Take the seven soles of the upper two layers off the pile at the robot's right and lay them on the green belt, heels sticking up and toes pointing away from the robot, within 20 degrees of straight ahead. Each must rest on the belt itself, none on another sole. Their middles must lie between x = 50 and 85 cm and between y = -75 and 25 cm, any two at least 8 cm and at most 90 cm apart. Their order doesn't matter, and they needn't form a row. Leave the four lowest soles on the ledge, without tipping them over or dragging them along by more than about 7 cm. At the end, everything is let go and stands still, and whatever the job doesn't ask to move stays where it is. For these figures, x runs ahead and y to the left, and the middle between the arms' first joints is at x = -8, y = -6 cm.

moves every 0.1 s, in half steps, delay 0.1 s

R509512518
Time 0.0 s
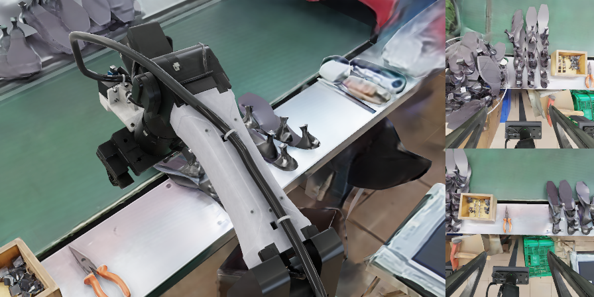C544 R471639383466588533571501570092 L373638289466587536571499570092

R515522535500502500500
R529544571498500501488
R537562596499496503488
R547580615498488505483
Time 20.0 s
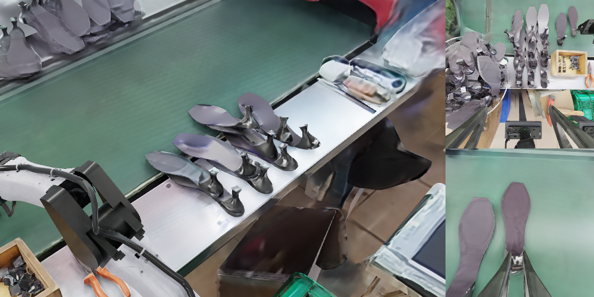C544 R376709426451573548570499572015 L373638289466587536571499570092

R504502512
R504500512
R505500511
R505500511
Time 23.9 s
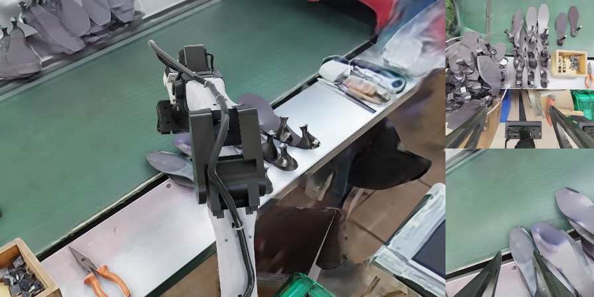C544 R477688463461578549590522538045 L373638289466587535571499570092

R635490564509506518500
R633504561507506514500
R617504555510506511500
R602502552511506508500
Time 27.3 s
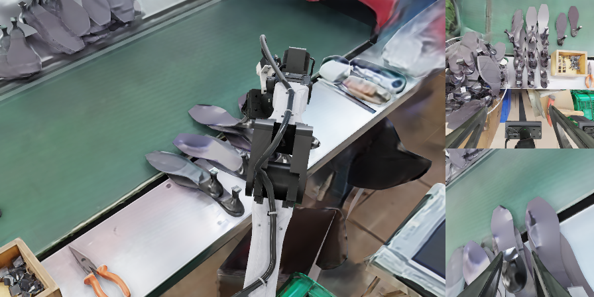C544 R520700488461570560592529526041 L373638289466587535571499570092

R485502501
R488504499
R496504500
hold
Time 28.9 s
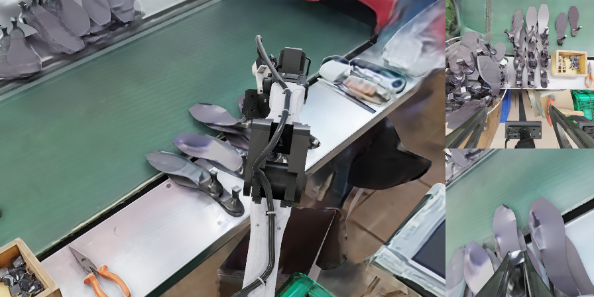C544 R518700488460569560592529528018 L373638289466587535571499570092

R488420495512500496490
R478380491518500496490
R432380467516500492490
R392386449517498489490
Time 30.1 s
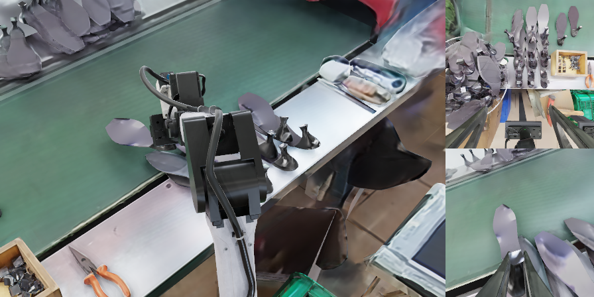C544 R466692460459563566590514542017 L373638289466587535571499570092

R373468421522504509490
R373470421523504511490
R373470421523504515490
R374470422523504520490
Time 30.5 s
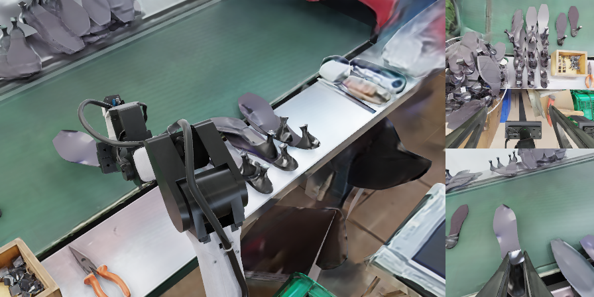C544 R440693445452553570586512550017 L373638289466587535571499570092

R377478425520504521490
R382500429515504521490
R415550446503506510490
R445592461493508499490
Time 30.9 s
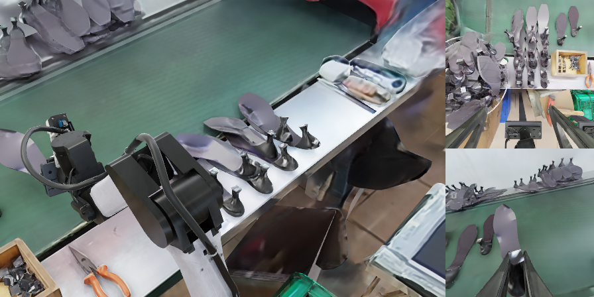C544 R415689431442537572581515557017 L373638289466587535571499570092

R479590484490510494490
R496566500493512495490
R499534507497510499490
R496516509499508503490
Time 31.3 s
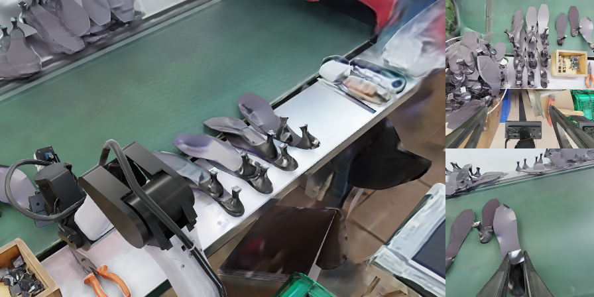C544 R411706425445545570582514556017 L373638289466587535571499570092

R490506507501506502490
R490502507
R490500507
R490500507
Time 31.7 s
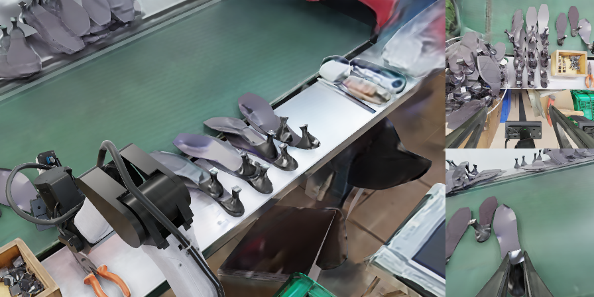C544 R411708426445545570582515555017 L373638289466587535571499570092

R492500506
R493500508
R492500506
R493500508
R494498505
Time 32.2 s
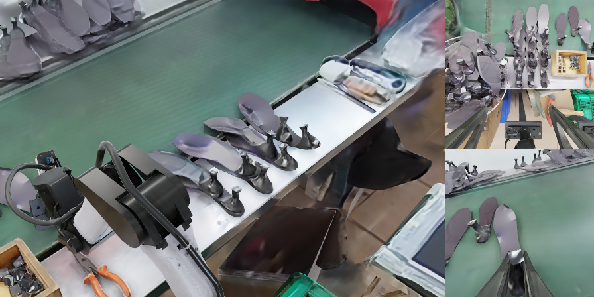C544 R410708426445544571583515554017 L373638289466587535571499570092

R497498504
hold
hold
hold
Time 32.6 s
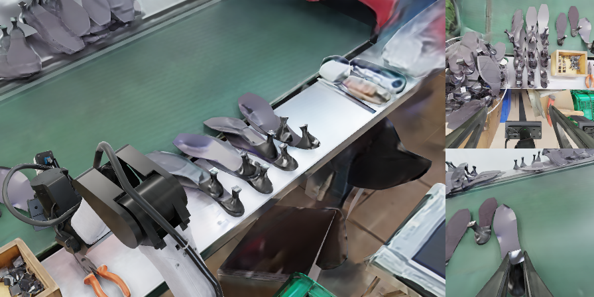C544 R409708426446544572583514554017 L373638289466587535571499570092

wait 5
R501498502500500500530
R501498502500500500530
R501498502500500500522
R499496503
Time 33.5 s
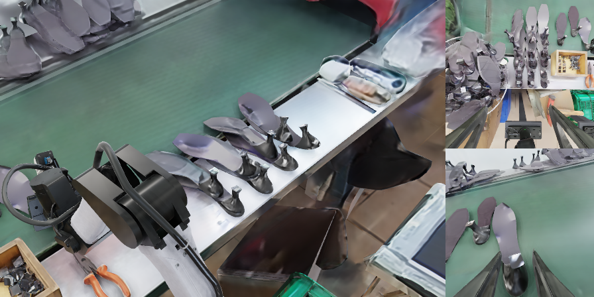C544 R410708426447545572584514553045 L373638289466587535571499570092

R498496501
R498496501
R504478496502500504500
R509458491503498505500
R524418481506498508500
R538380470512496510500
R578376477512488492500
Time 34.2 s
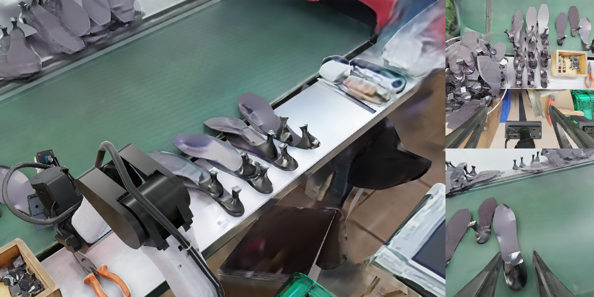C544 R411704425447544572584514553046 L373638289466587535571499570092

R612398486510480470500
R640442503506472454500
R642468507504466451500
R632484501501458453500
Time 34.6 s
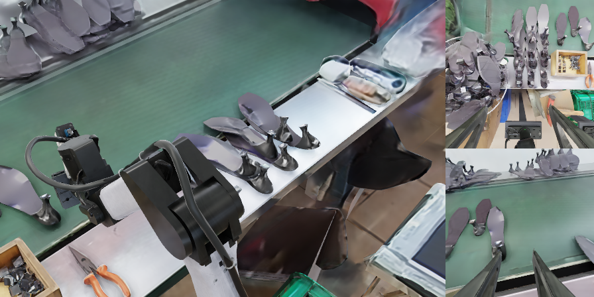C544 R430690426451552570582501557046 L373638289466587535571499570092

R626488497497454454500
R620482498495454464500
R614466508497452472500
R610448519501454484500
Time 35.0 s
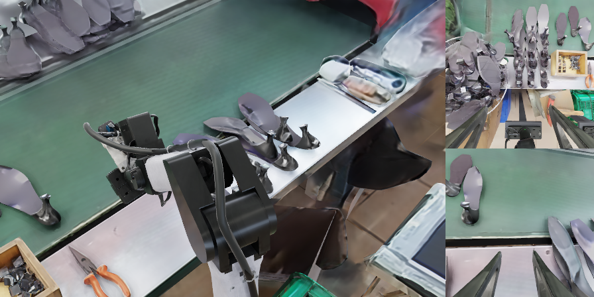C544 R457695427459573554572489568046 L373638289466587535571499570092

R612442522503456492500
R616452522502466499500
R621466522502474504500
R606486520501486506500
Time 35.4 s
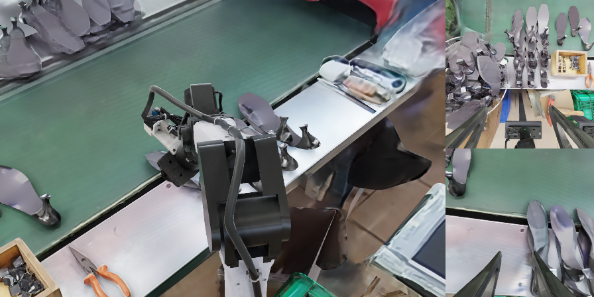C544 R481690431460580544564490577046 L373638289466587535571499570092

R590504515501496506500
R563506509501500506500
R546502506501502506500
R532496506501500506500
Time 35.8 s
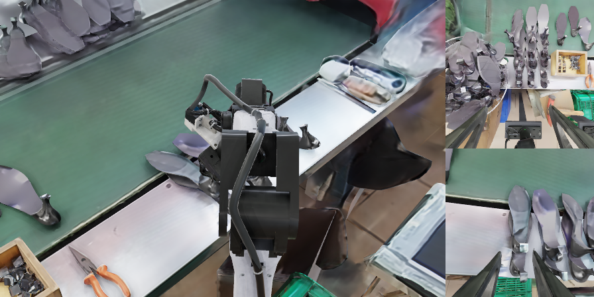C544 R498691434461581543566492575046 L373638289466587535571499570092

R522496504501500506500
R515496504503500505500
R510496502503498505500
R503496501503498505500
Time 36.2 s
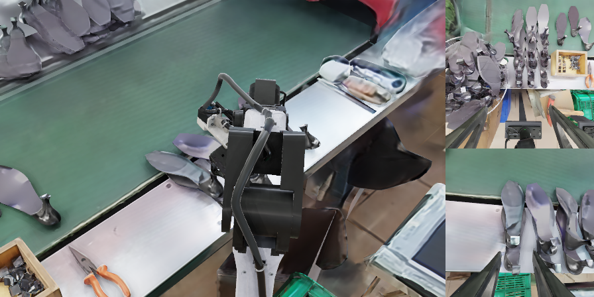C544 R503692435462581544568493573046 L373638289466587535571499570092

R498496501503496505500
R496494500504496507500
R496494500504496507500
R496494500503496505500
